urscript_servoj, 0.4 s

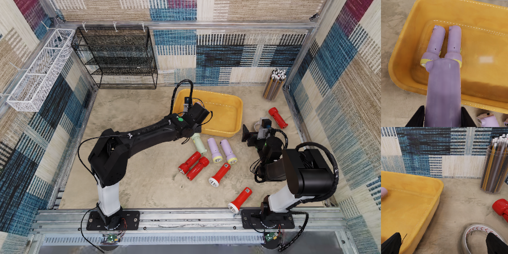R joints 0 89 12 70 -5 1, 370 -295 118, 99 8 -14, 7 -100 -3, 93. L joints -49 109 85 -31 -30 -38, 383 -2 138, 70 -5 -71, -3 -100 4, 39. Camera -158 -4 892, 56 0 -83, -1 -100 -1
servoj([-0.0052, 1.5485, 0.2051, 1.2219, -0.0940, 0.0169]) # right
rq_move(0) # right
servoj([-0.8509, 1.8986, 1.4880, -0.5358, -0.5293, -0.6671]) # left
rq_move(147) # left

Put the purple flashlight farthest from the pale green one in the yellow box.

servoj([-0.7575, 2.3240, 2.1405, -0.6087, -0.3700, -0.4331]) # left
rq_move(255) # left
